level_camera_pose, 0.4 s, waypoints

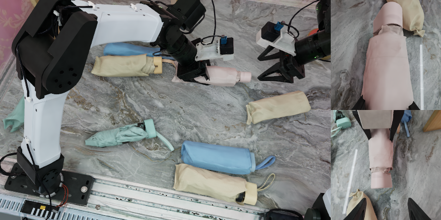R 252 591 442, -67 73 10, 16 2 99, 58. L 116 637 450, 62 78 -8, -11 -2 -99, 40. Camera 706, 1 88 47, 100 -1 0
R563648361433573510516502599058 L529659362562578492489498401040

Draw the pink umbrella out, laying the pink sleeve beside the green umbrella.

R560647360430571504511505599058 L529659363562578492489498401000
